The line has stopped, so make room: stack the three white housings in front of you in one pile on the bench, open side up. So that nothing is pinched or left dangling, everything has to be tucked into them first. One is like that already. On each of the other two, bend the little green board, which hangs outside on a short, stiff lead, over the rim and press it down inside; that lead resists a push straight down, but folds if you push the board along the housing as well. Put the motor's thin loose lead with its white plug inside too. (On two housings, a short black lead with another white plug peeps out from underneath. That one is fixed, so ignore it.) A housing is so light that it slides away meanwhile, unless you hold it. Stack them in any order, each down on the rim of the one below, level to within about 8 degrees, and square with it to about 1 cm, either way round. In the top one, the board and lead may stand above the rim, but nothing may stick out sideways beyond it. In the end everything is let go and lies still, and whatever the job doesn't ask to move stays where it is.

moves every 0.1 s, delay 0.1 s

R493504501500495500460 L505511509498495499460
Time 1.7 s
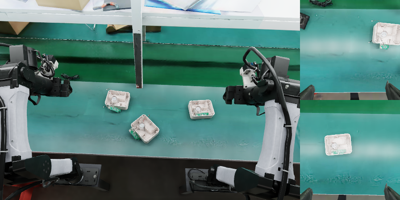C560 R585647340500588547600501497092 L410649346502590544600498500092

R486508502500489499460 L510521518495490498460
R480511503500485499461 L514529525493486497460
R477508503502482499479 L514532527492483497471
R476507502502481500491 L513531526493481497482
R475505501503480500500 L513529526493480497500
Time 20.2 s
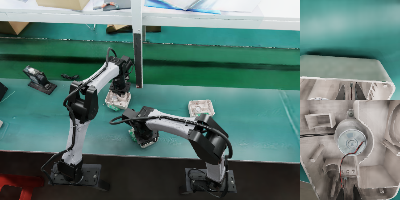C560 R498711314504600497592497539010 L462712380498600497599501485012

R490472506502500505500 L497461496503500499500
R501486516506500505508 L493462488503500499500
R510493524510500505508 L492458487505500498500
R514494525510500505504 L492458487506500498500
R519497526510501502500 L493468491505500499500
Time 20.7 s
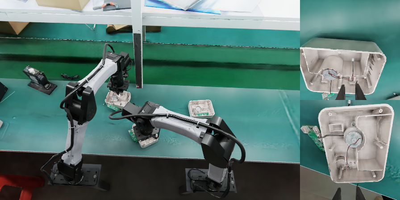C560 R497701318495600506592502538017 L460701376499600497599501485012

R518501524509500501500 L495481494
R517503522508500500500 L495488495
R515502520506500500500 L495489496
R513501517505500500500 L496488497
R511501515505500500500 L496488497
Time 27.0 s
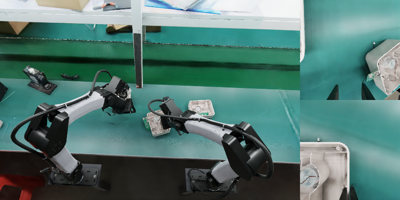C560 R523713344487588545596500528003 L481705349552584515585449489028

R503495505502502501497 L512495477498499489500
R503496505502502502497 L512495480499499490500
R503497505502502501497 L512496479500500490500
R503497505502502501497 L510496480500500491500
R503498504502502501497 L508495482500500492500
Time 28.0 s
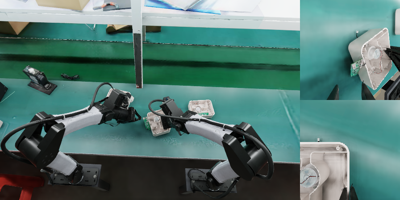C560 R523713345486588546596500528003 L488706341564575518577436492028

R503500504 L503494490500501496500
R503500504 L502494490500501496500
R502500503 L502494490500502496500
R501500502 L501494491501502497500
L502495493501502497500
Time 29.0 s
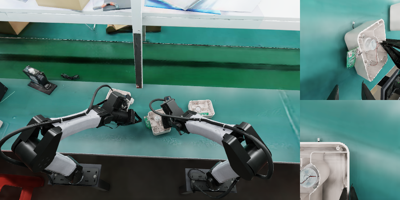C560 R524713346487587547597500526003 L489705339567572517574433491028

hold
L503505500504502495500
L506512500508504489500
L507518497509506486500
L505525494507508487500
L505531492505509488500
L504531494505509488500
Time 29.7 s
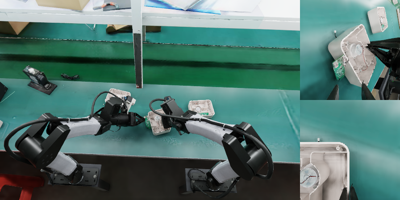C560 R524713346487587547597500526003 L494706340584549523554421471028

L505526497501506494500
L506523499497503499500
L509514504
L513510509
L512506509
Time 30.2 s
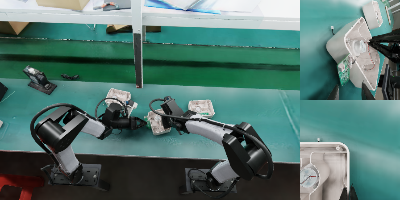C560 R524713346487587547597500526003 L497713339588544519548419467028

L509503510
L504504509
L504504508
L504504508
L504504508
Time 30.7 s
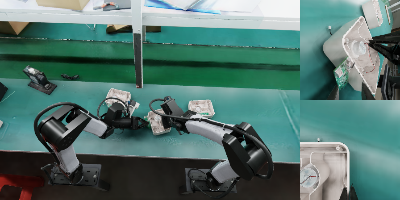C560 R524713346487587547597500526003 L498713339588544519547418468028

L503503507
L502501505
L502499503501500500472
L501499502501500500472
L500501501500500500491
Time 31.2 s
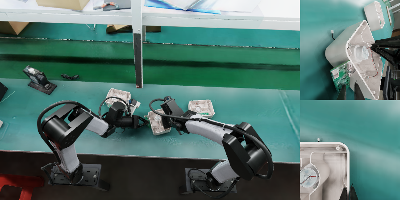C560 R524713346487587547597500526003 L500713341588544520548419468005

L498502499
L498502499
L498501499
L498501499
L498501499
L499499499494498505500
L500497498488497509500
L503487501486495509500
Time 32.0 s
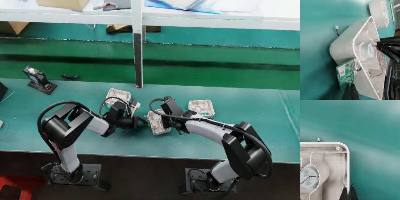C560 R524713346487587547597500526003 L498717339585551517553419474000

L509473507489495506500
L509474507489494507500
L507478505487494508500
L507479505487493508500
L507478506487493508500
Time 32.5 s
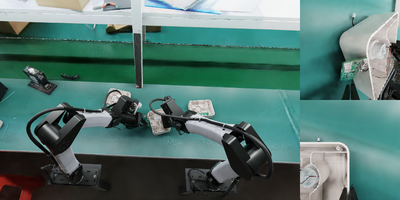C560 R524713346487587547597501526003 L499715338572569505570428500000

L507479505487494509500
L507481505487495510500
L507487504487496512500
L506493503486497514500
L506495502486498514500
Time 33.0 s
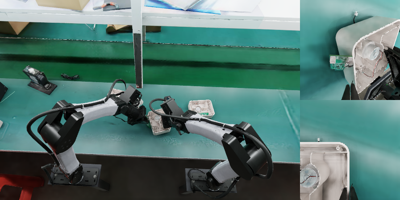C560 R524713346487587547597501526003 L500709338560580494580442516000

L506494503487498514500
L506494504487498514500
L506494503487498515500
L505497503492498510500
L504499503498499504500
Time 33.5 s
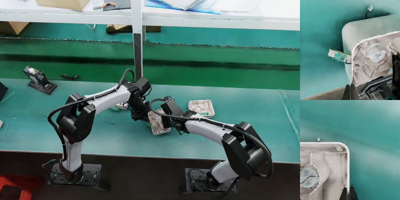C560 R524713346487587547597501526003 L501707339542588477590464527000

hold
hold
hold
L495499498503502495531
L489498497508504489531
L482497494511507484519
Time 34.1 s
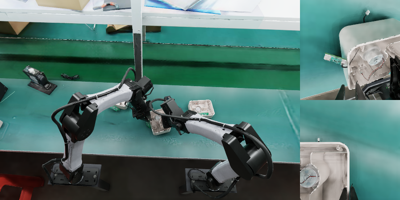C560 R524713346487587547597501526003 L502708340542588478590464526021

L480487494513509480500
L484483498514510478500
L488485497514511478500
R502499500499499504498 L492488496514512478500
R503499501498500509498 L494489495514512479500
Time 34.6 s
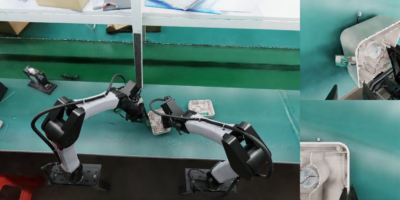C560 R524713346486587547597501526003 L497708340562578489578438508031

R505499500497500514498 L495488496514512478500
R508500496495499516498 L496488496514512478500
R508500492493498517498 L496488496514512478500
R504497493494497519498 L497488495514512478500
R502497493495496521498 L497487495514512478500
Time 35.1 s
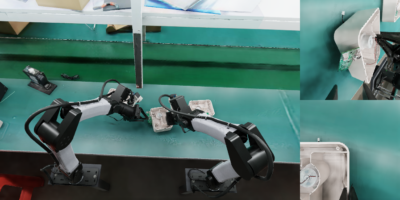C560 R527713349474586544596519522003 L497707342578562494562422488031

R502498491494496521498 L497487494514512478500
R500498489495495515498 L496489494513512478500
R497497488497495510498 L496494493512512479500
R495497489499495506497 L494500490506509486500
R498497490500497504498 L493504487500507493500
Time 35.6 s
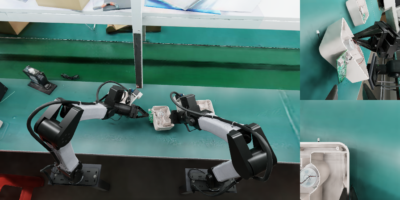C560 R528713349457582539590537521003 L499702345592539496535414464031

R501498492501498502498 L494502489499505496500
R502498493 L494501493500503497500
R501497495 L494502494500502498500
R500498498 L494502495
L495502496
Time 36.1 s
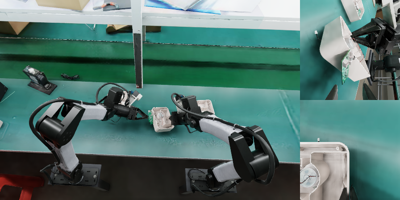C560 R527712347455580539589539523003 L498703343593536492531412463031

L497500498
L498500499
hold
hold
hold
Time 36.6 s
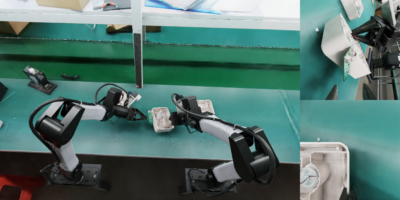C560 R527712346455580539589539523003 L497703342593535491529412463031

hold
L505501502501500500500
L509502503502501500500
L513504504501502501500
L515504505502502501500
L519500508504503501500
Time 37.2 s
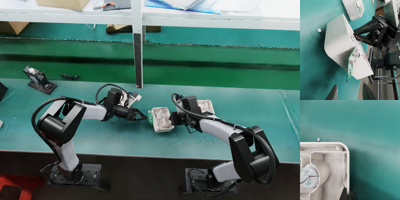C560 R527712347455580539589539523003 L498705342593535491529412462031

L521498508505503501500
L517498507505502501500
L512499504503501501500
L509499504
L508498504
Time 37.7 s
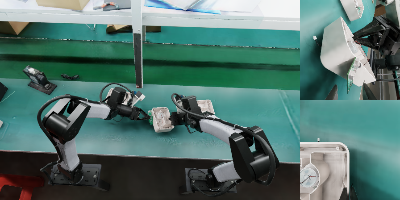C560 R527712347455580539589539523003 L501705344593535489528413460031

L508497504
L508497504
L507498503
L504500502
L501501501500499501469
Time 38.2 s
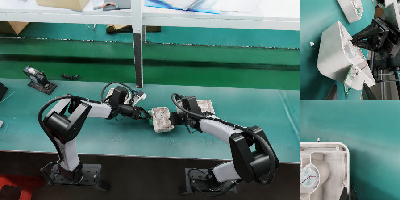C560 R527712347455580539589539523003 L503705345593535490528414457031

L500500500500499500469
L500500499500500500490
R498498500 L498502501
R498498500 L499501501
R498498500 L499501501
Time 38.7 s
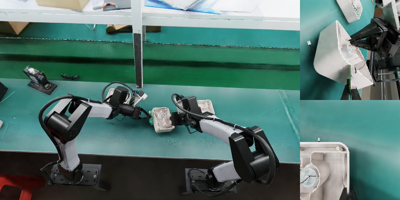C560 R528713347456581539590538522003 L504704344593535489527414457002

R498498500 L499501501
R498498500
R498498500
R498498500
R497498500500499499497 L498501499497494505499
R496498499501499497497 L497501497495490509499
R496498500502499495497 L497501495493486513499
R496497502503500493498 L496501495492485514499
R496496503504500492498 L496502496491484515499
R496495505505500491497 L496501497491484515499
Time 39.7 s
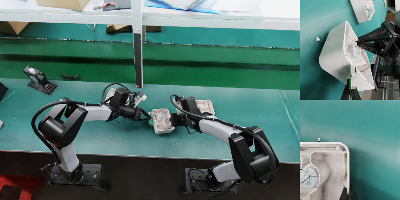C560 R528714345458583538591536523003 L503706343588547497544416467002

R497493507505501491497 L496500498491485515499
R497492508506501491497 L497499499491485514499
R497492510507502491497 L499497502490486513499
R497492510507502491497 L501496502488486513499
R497493509506502490497 L502496501487487513499
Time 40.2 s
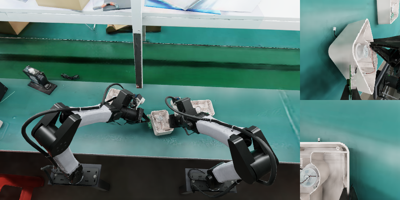C560 R527714344465585539593527525003 L501707340576565503565425487002

R496493509506502490497 L503495500487488513499
R496494509506502490498 L503495501486490512499
R497495510506502490497 L504496502486491512499
R499497508505503490497 L506498501484492512499
R499499507505503490497 L506499500484493512499
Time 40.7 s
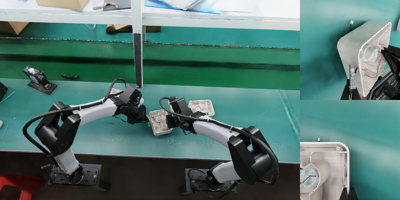C560 R526713344473587542595516527003 L500707339558581497581443512002

R498500508505503490497 L506500500483495511499
R498500508504503489497 L506500500483496511499
R499500508504503489497 L507500500483498511499
R499500508505503489498 L508500501483499511499
R500500508505504491497 L508500501489499506499
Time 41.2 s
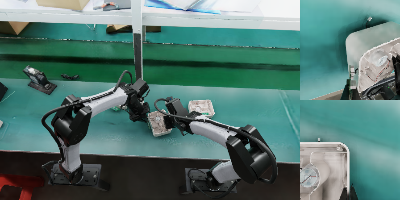C560 R525713344480587544596507528003 L499707339540589478590466528002

R500500508504504493497 L508500502495499501499
R500500507503503495498 L507498499
R499500507502503496498 L506498499
R499500506502502496497 L506498498
R499500506502502496497 L506498498
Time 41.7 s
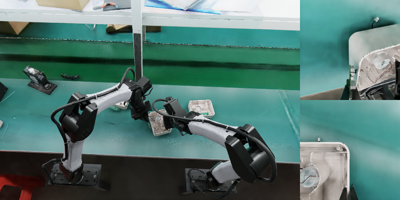C560 R525713345484587546596504527003 L500707340538589477590469529002

R499500505502502497497 L506498497
R500500504501502498497 L505498497
R500499503 L504498496498501498499
R500500502 L504498496498501498499
L504499496
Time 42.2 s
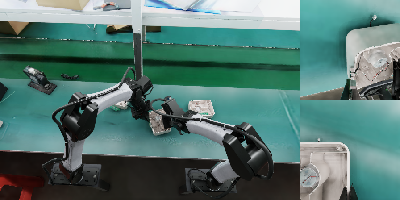C560 R525713345486587547596501526003 L500707340539589477590469530002

L503500496
L502500497
L501501497
L501501498
L500502498
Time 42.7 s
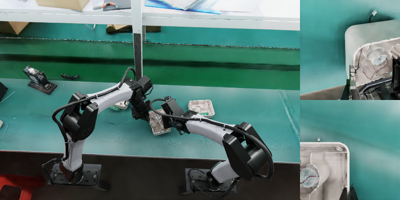C560 R525713345487587547597501526003 L501706339539588475590469531002

L500502499
hold
L500502500
L500502500
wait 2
L499502500
hold
L503499501498502500499
L506497501495504499499
L510497501496503499499
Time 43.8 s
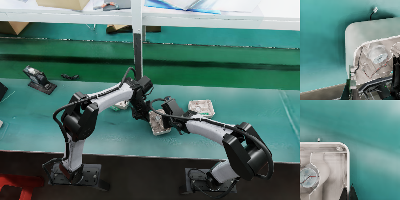C560 R525713345487587547597501526003 L501706339539588472590470531002

L513498501499503497499
L515500500502502496499
L515504497502502496499
L513508495503501496499
L511512490502501497499
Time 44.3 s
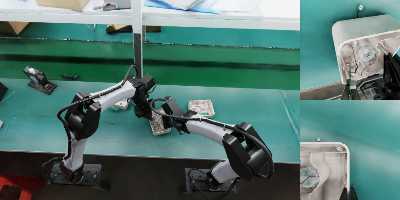C560 R525713345487587547597501526003 L507704342544586475589464529002

L504515483500501497499
L499515478499501498499
L493512478497500501499
L490511481496498500499
L488511486498497498499
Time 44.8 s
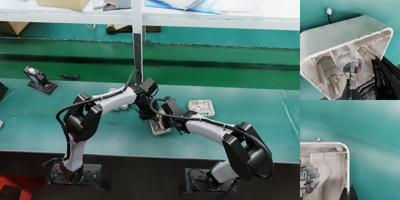C560 R524713345487587547597501526003 L512708340551583479586453522002

L487512489498497495499
L487514488497498494499
L487514489495498497499
L487514489494498501499
L488514489494498504499
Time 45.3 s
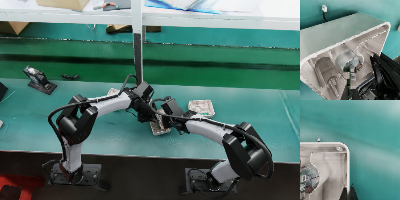C560 R524713345487587547597501526003 L512708339561578483579443521002

L488513489494498505499
L488513489494498505499
L488513489494498505499
L488513489494498505499
L489513491495498504499
L489513491495498504499
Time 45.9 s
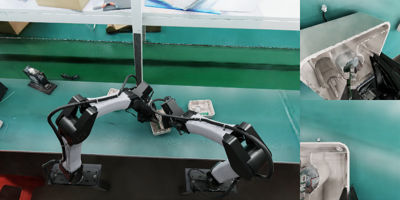C560 R524713345487587547597501526003 L512708339561577483579442521002

L489513490495499505499
L489512491495499505499
L489512491495499505499
L489512491495499505499
L489512491495498505499
L489512491495498505499
L489513491495499505499
L489513491495499505499
L491507493495499506499
L494501496496499508499
L493498496495500513499
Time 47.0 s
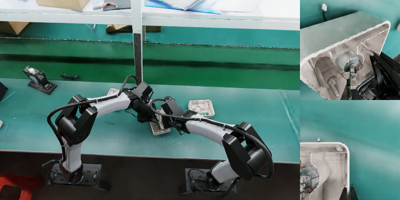C560 R524713345487587547597501526003 L511708339561577482579443522002

R502500502 L493496498496500515499
R503500502 L490496498496500519499
R504500502 L487496497495499521499
R505499503 L490497500498499515499
R507499503502502498498 L493497504501499508499
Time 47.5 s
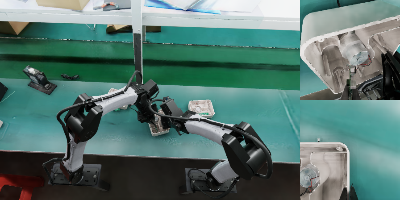C560 R522714345484588545596503528003 L508708335541587472590465525002

R507499503502502498498 L494496506502498505499
R507499503502502498498 L494496505501498505499
R507499503 L493499504501498507499
R507500502 L493502502500498508499
R506500502 L493504502501498506499
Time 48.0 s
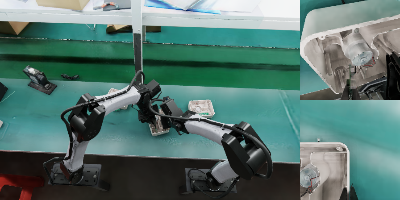C560 R523713345485587546596502528003 L509708335536589472592470524002

R506500501 L493506502500497505499
R505500501 L492507503500497504499
R504500500 L492510502500497503499
R503500500 L491509501500497504499
R502500499 L489507501499497504499
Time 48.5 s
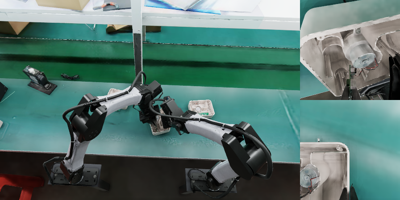C560 R523713346486587547596501527003 L510710335537589473592469523002

R502500499 L489505501499496505499
R502500499 L489505501499496505499
R502501499 L489505501499496505499
R502500499 L489504501499496505499
R502500499 L489504501499496505499
